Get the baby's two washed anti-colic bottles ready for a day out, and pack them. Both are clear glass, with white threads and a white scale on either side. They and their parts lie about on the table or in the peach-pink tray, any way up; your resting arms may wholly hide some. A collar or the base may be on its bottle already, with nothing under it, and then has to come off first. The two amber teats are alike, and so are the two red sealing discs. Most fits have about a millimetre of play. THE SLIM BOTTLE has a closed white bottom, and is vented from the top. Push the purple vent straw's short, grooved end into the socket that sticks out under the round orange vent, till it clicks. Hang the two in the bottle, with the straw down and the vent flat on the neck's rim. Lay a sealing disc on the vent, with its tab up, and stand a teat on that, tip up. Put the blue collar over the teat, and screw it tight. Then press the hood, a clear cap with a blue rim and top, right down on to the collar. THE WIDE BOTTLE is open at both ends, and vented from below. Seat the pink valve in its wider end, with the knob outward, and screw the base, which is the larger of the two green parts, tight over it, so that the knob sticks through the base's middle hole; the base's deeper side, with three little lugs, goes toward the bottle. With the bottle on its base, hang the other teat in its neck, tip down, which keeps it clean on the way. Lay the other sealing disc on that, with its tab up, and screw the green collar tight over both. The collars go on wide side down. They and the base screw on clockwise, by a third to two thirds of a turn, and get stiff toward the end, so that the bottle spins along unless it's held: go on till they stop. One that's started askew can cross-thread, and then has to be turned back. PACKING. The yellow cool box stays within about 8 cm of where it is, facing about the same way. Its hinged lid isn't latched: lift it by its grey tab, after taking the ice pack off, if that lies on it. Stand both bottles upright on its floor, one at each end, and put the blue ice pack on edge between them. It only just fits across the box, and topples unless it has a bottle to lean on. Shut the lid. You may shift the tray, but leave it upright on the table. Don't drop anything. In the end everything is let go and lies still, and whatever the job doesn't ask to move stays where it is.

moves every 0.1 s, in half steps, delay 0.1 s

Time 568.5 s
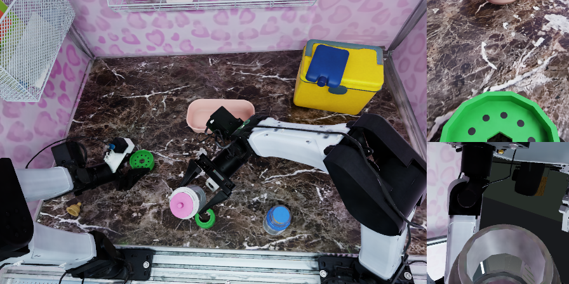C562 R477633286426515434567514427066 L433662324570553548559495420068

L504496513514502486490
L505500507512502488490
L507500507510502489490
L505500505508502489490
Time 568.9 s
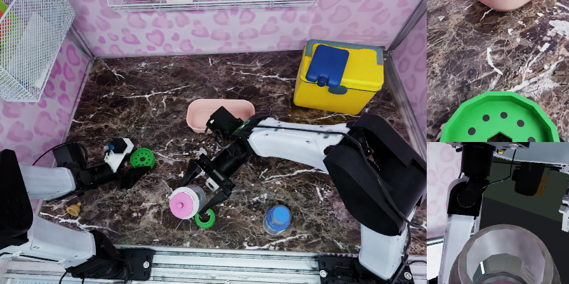C562 R477633286426515434567514427066 L433663326571549551560496420068

L505498505508504491490
L506496503508504491490
L506492503506504491490
L506492503506504491490
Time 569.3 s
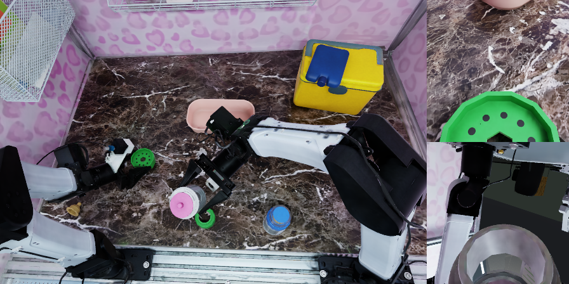C562 R477633286426515434567514427066 L433664326571549551560497420068

L508492501506504491490
L508492501506504491490
L506492503505502493490
L504494503505502495490
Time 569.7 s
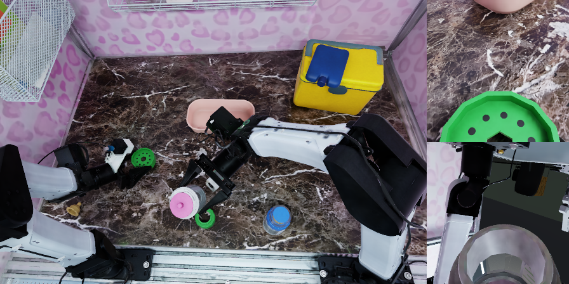C562 R477633286426515434567514427066 L433663326572547551559497419068

hold
hold
hold
hold
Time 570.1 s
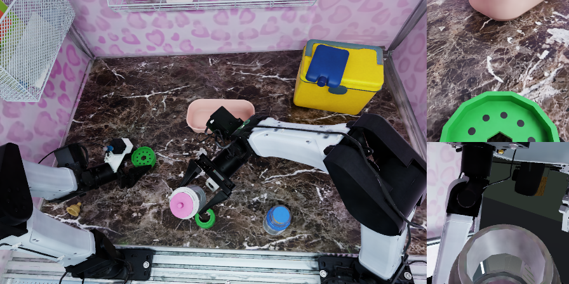C562 R477633286426515434567514427066 L433662327573544552558498419068

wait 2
L498506498
L498508498
L498512498
L500512500
L500510502
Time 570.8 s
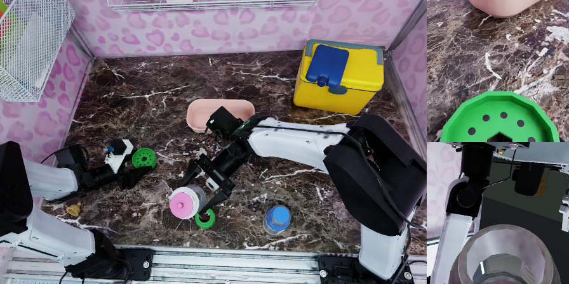C562 R477633286426515434567514427066 L433664326574544551559496419068

L499510504
L499510504
L500510502
L500510502
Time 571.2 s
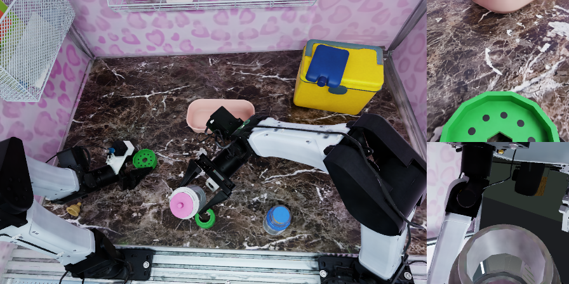C562 R477633286426515434567514427066 L433666326574544551559496419068

L500510502
L500512502
L498516500
L498516498
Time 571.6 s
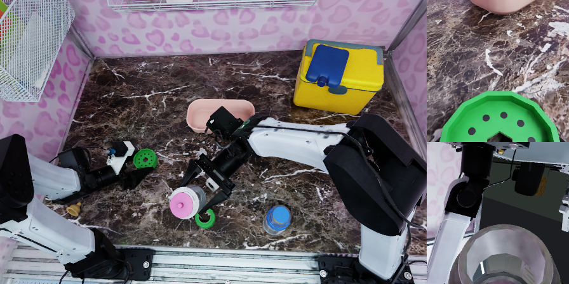C562 R477633286426515434567514427066 L434666327574542552558498419068

L498516498495498503490
L497516495493498505490
L500500500500500500490
hold
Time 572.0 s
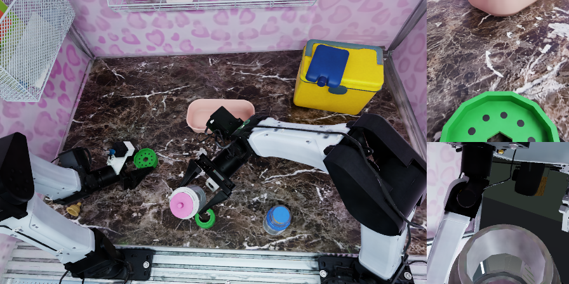C562 R477633286426515434567514427066 L434666327575541552558498418068

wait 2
L500500500500500500518
L500500500500500500518
L500500500500500500516
hold
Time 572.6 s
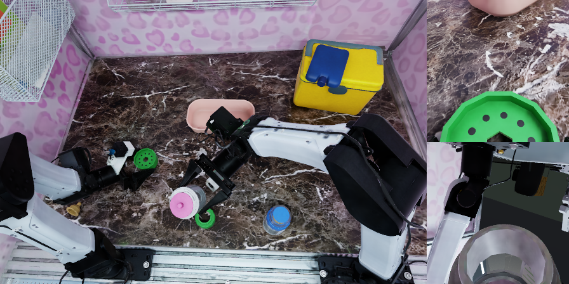C562 R477633286426515434567514427066 L434666327575541552558498418084

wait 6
L495478495498500502508
L487454490497500504508
L485438490494500509505
L485436492491502517500
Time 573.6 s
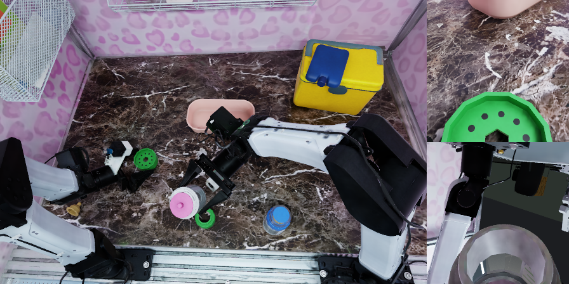C562 R477633286426515434567514427066 L433662326574542552558498419091

L496462489478502525500
L499486484467500531500
L503502484459498538500
L501506484456498544500
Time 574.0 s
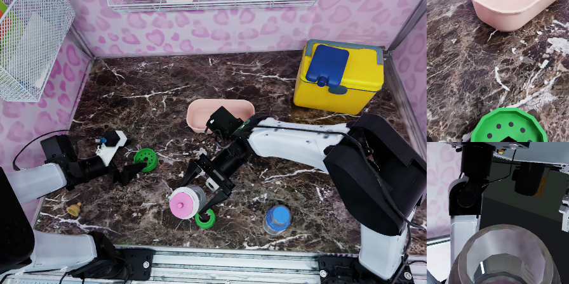C562 R477633286426515434567514427066 L432653327570551550558500418091

L494506489458496548500
L489504490458494550500
L486504488457492552500
L484500487457490552500
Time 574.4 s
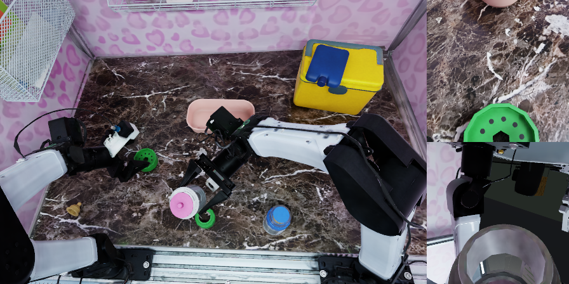C562 R477633286426515434567514427066 L434652328559571537556497417091

L482498487459490552500
L480496487461490552500
L478500484459490554500
L477502482459490554500
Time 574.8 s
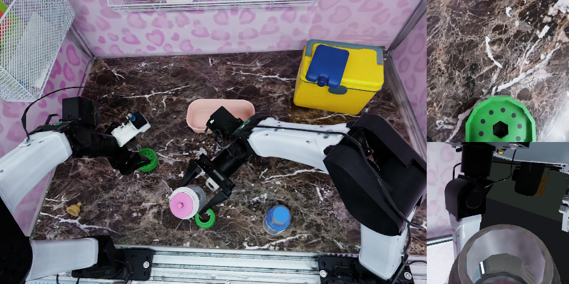C562 R477633286426515434567514427066 L436650329542587525557496418091

L476498484459490554500
L474494484461492554500
L474492484463492551500
L473492481468494548500
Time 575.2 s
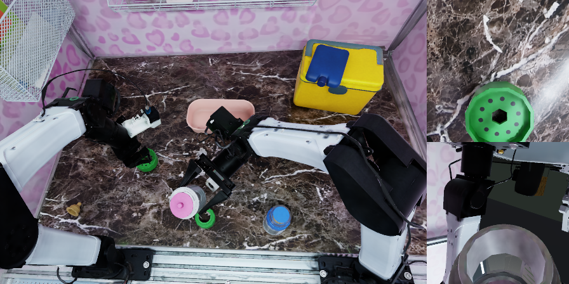C562 R477633286426515434567514427066 L437649330522597509558494419091

L471492479473494540500
L473492479480496533500
L477492482486496526500
L480490487491498519500
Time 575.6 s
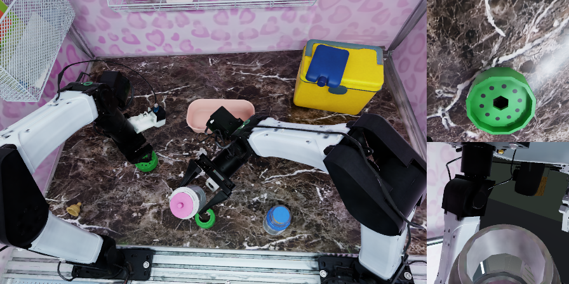C562 R477633286426515434567514427066 L436649330508600498561494421091

L483490491495500515500
L485490493498500514500
L486492496498500512500
L488492496498500510500
